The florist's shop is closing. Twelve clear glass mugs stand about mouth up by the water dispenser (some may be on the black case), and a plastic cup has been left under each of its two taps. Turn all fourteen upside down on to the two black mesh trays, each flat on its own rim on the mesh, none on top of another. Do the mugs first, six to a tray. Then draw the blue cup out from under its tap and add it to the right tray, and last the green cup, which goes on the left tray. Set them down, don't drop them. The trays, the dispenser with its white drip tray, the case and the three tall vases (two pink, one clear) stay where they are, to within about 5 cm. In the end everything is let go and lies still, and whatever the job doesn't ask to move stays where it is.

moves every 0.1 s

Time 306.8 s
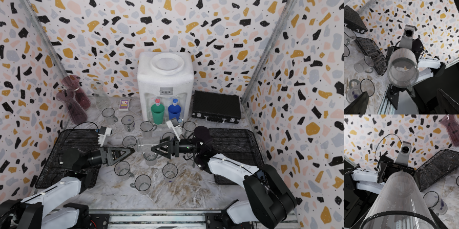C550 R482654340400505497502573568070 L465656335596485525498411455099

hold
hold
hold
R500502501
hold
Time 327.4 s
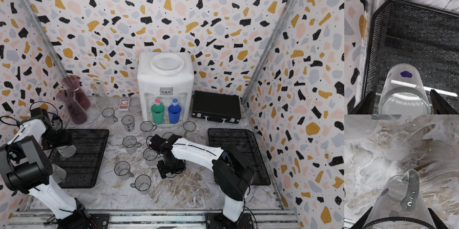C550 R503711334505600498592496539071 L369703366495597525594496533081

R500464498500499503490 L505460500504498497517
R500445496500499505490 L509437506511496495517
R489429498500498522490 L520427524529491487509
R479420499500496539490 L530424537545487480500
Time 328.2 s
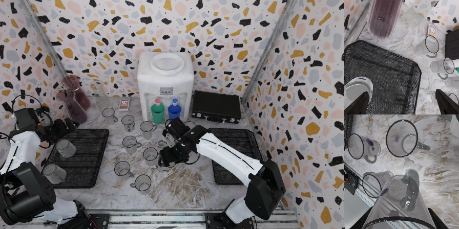C550 R495683336455589499581541541071 L386675374518564574579445529097

R465437511515482553490 L572429493541511464500
R463432513520480553490 L575428484538516465500
R463432513525478552490 L578433473533522467500
R465432513528477551490 L580441465530527469500
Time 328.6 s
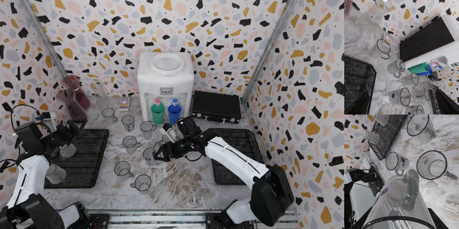C550 R488676340427569498558563551071 L404661369538531587559419503097

R467437513531477549490 L579452457525531473500
R470440514533476546490 L575460451522534476500
R471447514534476543490 L565470450518533483500
R474453513535476540490 L557478448516532488500
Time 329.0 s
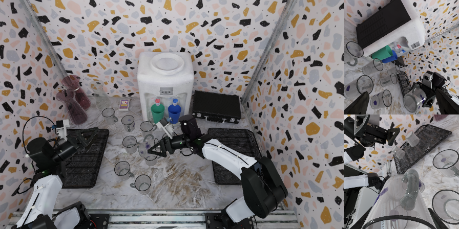C550 R478669345407536493520567571071 L428655354569498573527408472097

R477455510537475537490 L552485451515529492500
R480454507539475536490 L551492454515527495500
R479452509538477531490 L547497480511515498500
R478448513536480528490 L541499503510504500500
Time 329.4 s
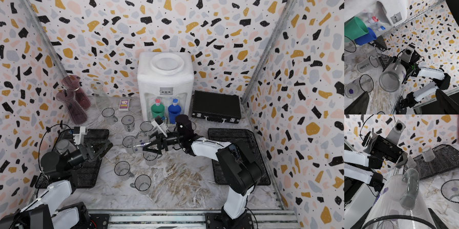C550 R470669350403515480490553584071 L444657344585488551510408461097

R481444513530487521490 L533494510508500500500
R487448510523493516490 L524496511505499500500
R495459501516496510490 L511495510503497500500
R498468498512497508490 L503491508505496500500
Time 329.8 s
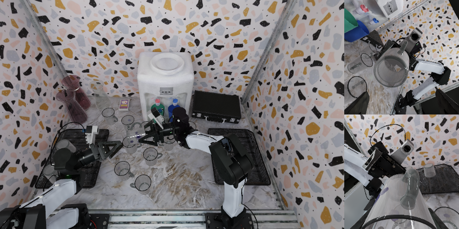C550 R466661355403507476481539590071 L452658345587487547508409459097

R500476496509497506490 L499491507505496500500
R500477496509497506490 L499491505504497500500
R500476496509498506490 L499491504504498500500
R500476497510498506490 L500491504505498500500
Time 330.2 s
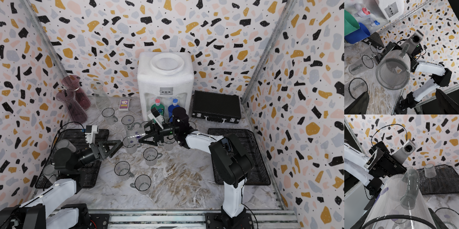C550 R466661355403507475479537590071 L452658346586487548509409459097

R500477497509498506490 L500492503504498500500
R500480497507499505490 L500494501504499500500
R501486497505499503490 L500495500
R501491498 L500496500
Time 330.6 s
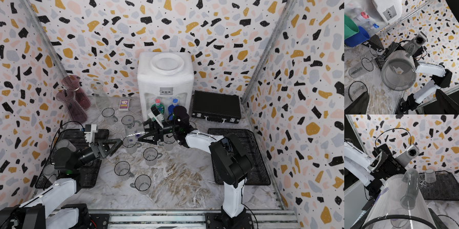C550 R466657354404504474476531592071 L452656346586485549510410457097

R501492499 L500497500
R501494499
R501497500
hold
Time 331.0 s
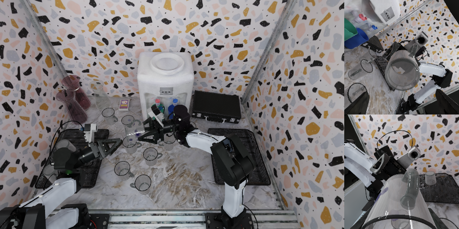C550 R466655354404504473475529593071 L452656346586485549510411455097

R500503501
R500503501
R500503501
R500502501
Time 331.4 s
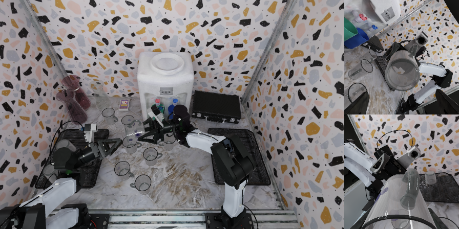C550 R466655354404504473476530592071 L452656346586485549510411455097

hold
hold
hold
hold
L506498509499498500500
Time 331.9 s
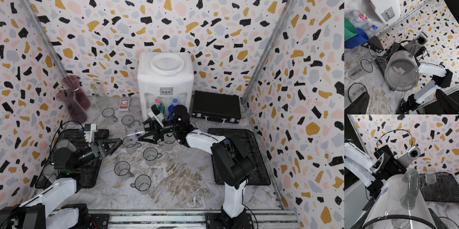C550 R466655354404504473476530592071 L452656346586485549510411455097

L511496519499496500500
L518494524499496500500
L520496527499494500500
L517499520498496501500
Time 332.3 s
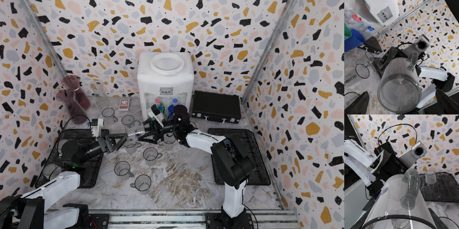C550 R466655354404504473476530592071 L459653351586484548509411455097

L514501514499497501500
L507502508499498501489
L505504504499499501489
L501503503499499501460
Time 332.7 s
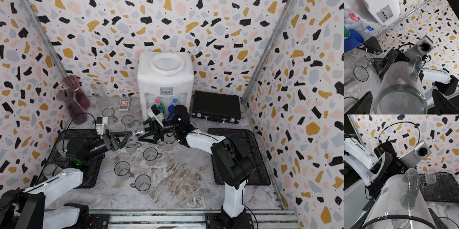C550 R466655354404504473476530592071 L462653353586485548510411455079

L500502503499499500461
L500502503499499500477
L500501502500499500483
L500501502499499500483
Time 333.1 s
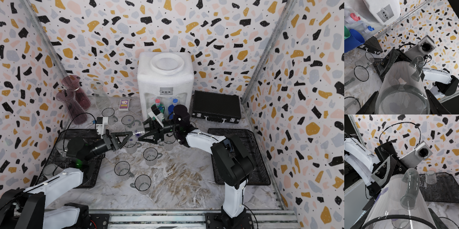C550 R466655353404504473475530592071 L462653353586485548510411456066

L500501502499499500483
R500501500499501500529
R501501500499500500529
R506501501499500500521 L493501494500501500490
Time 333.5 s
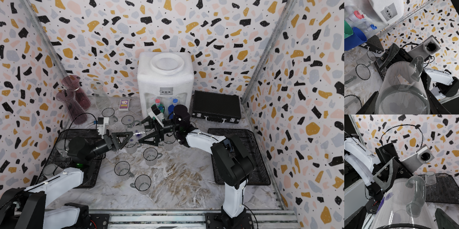C550 R466655353404504473475528593097 L463655354586487549510409459066

R511503501 L486498486502503500490
R525504504497500498500 L473494484502501502490
R537505507496501497500 L463492484501498505490
R534512513492511491500 L457485501499489511490
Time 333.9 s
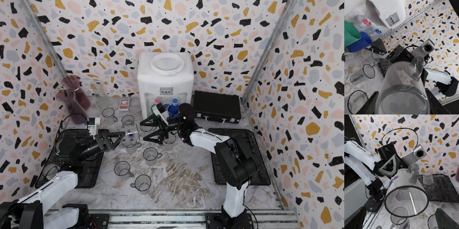C550 R472653356403503476478527594098 L453653353584489554515410459066

R524521516487520485500 L457483517497482517490
R515531509485523478500 L456478529496480523490
R512542503485524473500 L452480533494477527490
R515555497486523467500 L444489530490479530490
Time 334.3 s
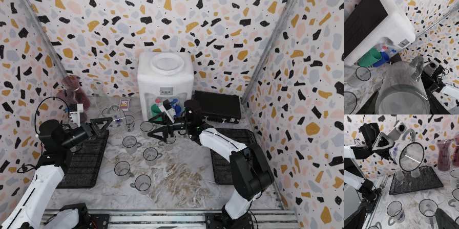C550 R477653360401516496502534594098 L439640363570504571542417464066

R517564491487521462500 L440497526487481533490
R517568487489518457500 L434507524484484535490
R517567486491516454500 L432512520482488537490
R515561487495511452500 L430520518479493539490
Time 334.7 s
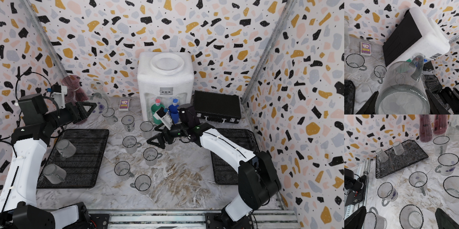C550 R479666358414550511531533589098 L418636375547535581574434486066

R516557487496508451500 L428525517478496539490
R516553489497503451500 L430535514475501538490
R517556490496501450500 L433542511473504537490
R521553487495497450500 L439548505470509535490
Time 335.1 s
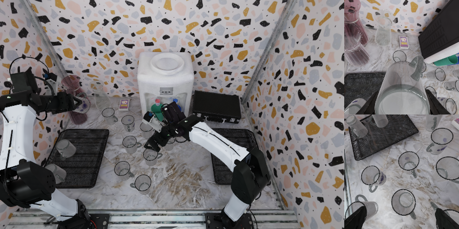C550 R478674358440578517543514589098 L395645386525568569594466500066

R524546484495494451500 L444551500467513533490
R527537484495492452500 L452556488464519529490
R529533485495490453500 L457559478460523527490
R519542487494492466500 L470565479468520518490
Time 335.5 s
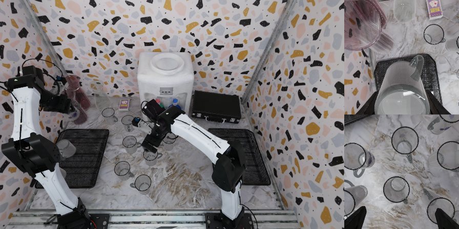C550 R478679357470594517539496592098 L379663390508591540599495491066

R509551489493494478500 L480567486476516511490
R508551487491497486500 L495553487486510502490
R507546488491498490500 L502537493494504497490
R507536489493498492500 L503519498499501496490
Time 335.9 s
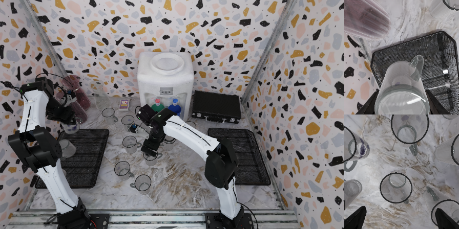C550 R479688356480597514536495593098 L377680385507598521598497481066

R506528491494499493500 L503506500502500497490
R505524491494499494500 L502497500503500497490
R506523491494499494500 L503497498502500497490
R506523491494499493500 L504496495501500497490
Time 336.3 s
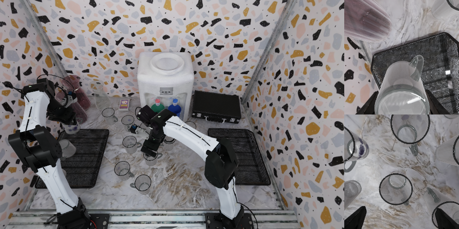C550 R479688356480597514536494593098 L376682387506597522598498481066

R507523490494499493500 L505497495501500496490
R507521491494499494500 L504496495501500496490
R507515492496499495500 L503494496501499497490
R505506495497499497500 L502492497
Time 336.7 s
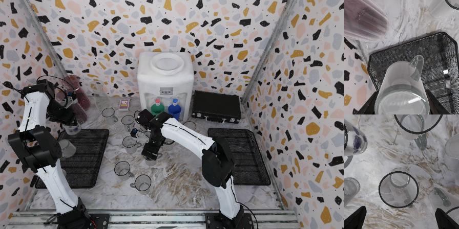C550 R481694354485598509535497594098 L377682386509597522598496481066

R502500497 L502493497
L502495498
L501499498
R498497501
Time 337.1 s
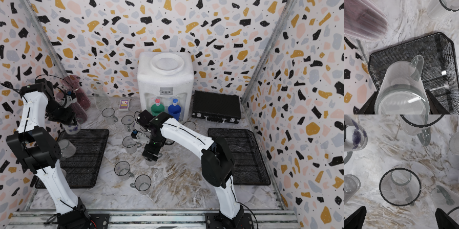C550 R482695353487599508535498594098 L378680385509597523598495481066

R497497501
R497497502
R498498501
R498499501
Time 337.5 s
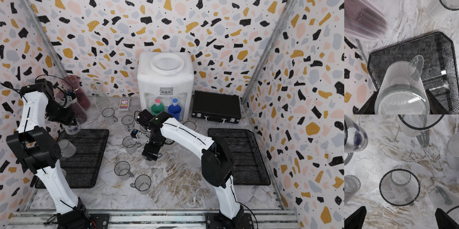C550 R481694354486599508535497594098 L378680385509597523598495481066

hold
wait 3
R495509502501500501500 L498511504501500501490
R490518504502501502500 L497521506502500501490
R487531505 L496537507
